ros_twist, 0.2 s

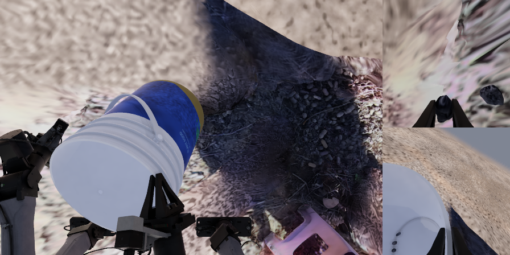R 292 -43 453, 96 20 -20, 27 -85 45, 10. L 334 335 112, 35 16 -92, -58 -74 -34, 22. Camera 428 -104 948, -7 -1 -100, 0 -100 1

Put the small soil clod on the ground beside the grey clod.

right_twist: {linear: {x: -0.003, y: -0.001, z: 0.003}, angular: {x: 0.02, y: 0.01, z: 0.01}}
right_gripper: {position: 0.000}
left_twist: {linear: {x: -0.025, y: -0.049, z: -0.219}, angular: {x: -0.07, y: 0.48, z: -0.46}}
left_gripper: {position: 0.018}
